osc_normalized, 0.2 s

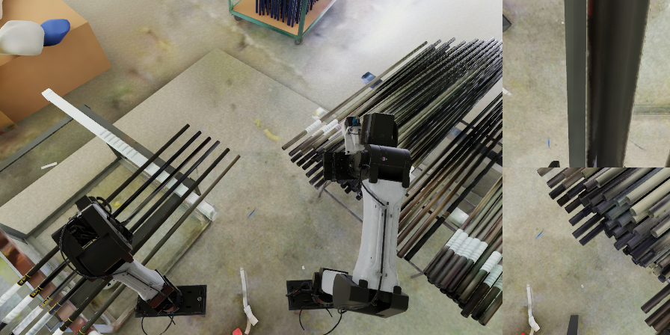R 274 -274 322, 48 -1 -87, -1 -100 1, 95. L 201 417 -8, 1 1 -100, 63 78 1, 34. Camera -100 -19 978, 50 -1 -86, -4 -100 -1

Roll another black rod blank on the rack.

[0.000, 0.000, 0.000, 0.000, 0.000, 0.000, -1.00, -0.039, -0.017, -0.010, -0.091, 0.084, 0.013, 0.24]
